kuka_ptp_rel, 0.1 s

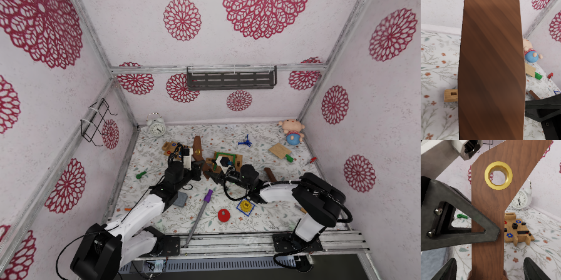R joints 47 97 37 57 -13 -1, 286 60 197, 49 87 -5, 87 -49 3, 60. L joints -30 63 29 16 8 -24, 305 104 206, 75 -59 -30, -45 -79 42, 14. Camera -133 65 891, 64 -1 -77, -3 -100 -1

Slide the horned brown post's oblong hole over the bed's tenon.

R: PTP_REL {A1 0.08, A2 0.08, A3 -0.04, A4 0.15, A5 0.13, A6 -0.12}
R: GRIP(60.8)
L: GRIP(0.0)
